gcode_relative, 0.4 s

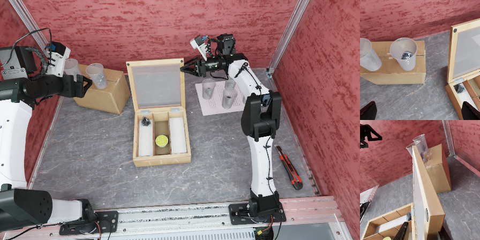R 519 -66 247, 5 98 -17, 92 -11 -38, 29. L 384 297 335, 75 -26 -60, -32 -95 2, 93. Camera -114 -22 821, 55 -2 -83, -5 -100 -1

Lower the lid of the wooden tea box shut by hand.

T1 G91 G1 X-26.5 Y-0.6 Z9.1 A0.0 B-8.8 C1.3 S13.9
T2 G91 G1 X0.0 Y0.0 Z0.0 A0.0 B0.0 C0.0 S93.6
